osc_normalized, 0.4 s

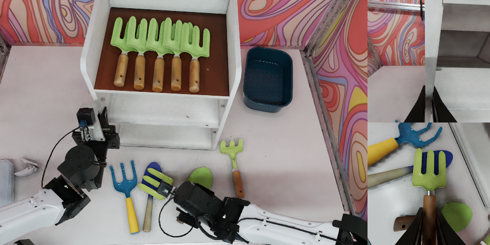R 169 -68 38, 41 37 -83, 86 -47 22, 23. L 350 140 209, 100 -5 -5, -5 -100 0, 12. Camera -18 -29 867, 46 -5 -89, -2 -100 5

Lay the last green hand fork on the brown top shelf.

[-0.026, -0.054, 0.382, 0.008, -0.005, 0.000, 0.60, -0.001, 0.013, -0.005, 0.000, 0.000, 0.014, 0.83]
